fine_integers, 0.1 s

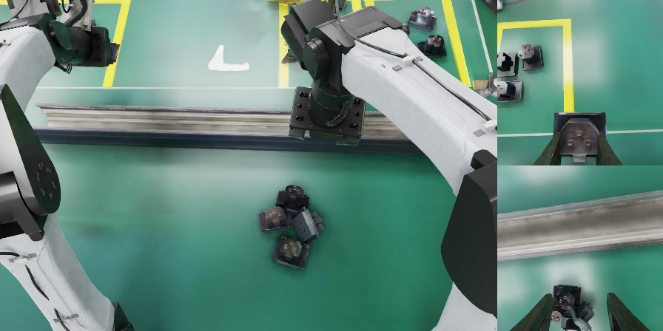R 340 -67 113, 12 1 -99, -15 -99 -3, 54. L 531 344 112, 65 -1 -76, -5 -100 -3, 32. Camera -5 1 699, 44 7 -89, 4 -100 -6
33960,-6672,11348,-31084,2319,-1801,5417,53142,34375,11204,-29328,898,-10846,3189

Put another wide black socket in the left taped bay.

30975,-4930,11543,-30841,2864,-1116,5442,56183,36820,10175,-29415,649,-11019,0
